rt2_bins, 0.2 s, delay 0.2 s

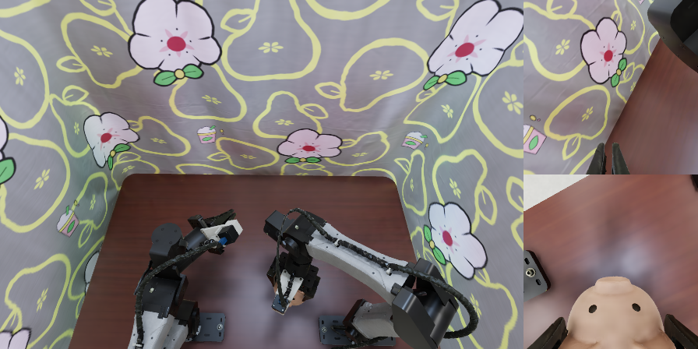R 83 -44 104, -36 13 -92, 43 90 -4, 81. L 229 109 245, 75 -63 -19, -58 -49 -65, 8. Camera -82 20 908, 55 2 -84, 2 -100 -1

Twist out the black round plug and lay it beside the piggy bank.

0 131 127 132 126 139 100 83 127 125 129 128 122 122 235
